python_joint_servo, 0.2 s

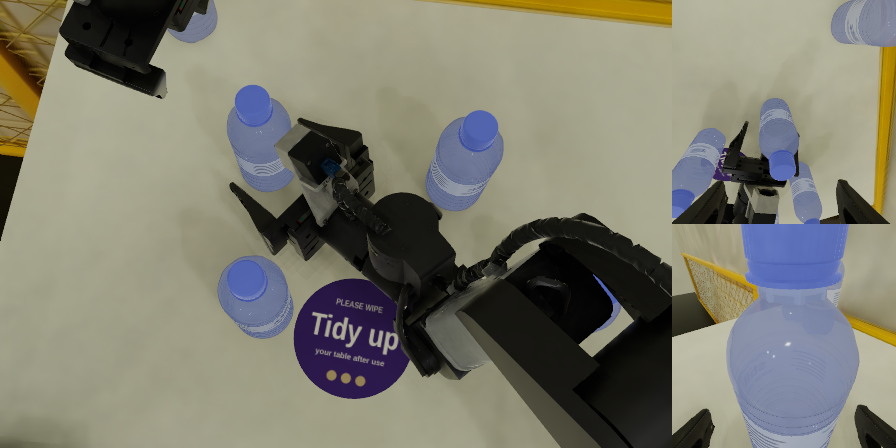R joints 46 129 46 75 -8 -1, 340 72 64, 58 80 -14, 81 -59 0, 92. L joints -25 117 127 -93 1 -99, 361 140 228, 10 -6 -99, 95 -28 11, 73. Camera 92 -22 701, 29 4 -96, 13 -99 0
right.servo_j([0.799, 2.253, 0.795, 1.316, -0.148, -0.020])
right.gripper.move(0.092)
left.servo_j([-0.435, 2.045, 2.221, -1.629, 0.011, -1.725])
left.gripper.move(0.073)

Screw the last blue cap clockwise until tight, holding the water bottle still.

right.servo_j([0.801, 2.406, 0.877, 1.499, -0.148, -0.003])
right.gripper.move(0.093)
left.servo_j([-0.496, 2.091, 2.247, -1.634, 0.008, -1.802])
left.gripper.move(0.074)
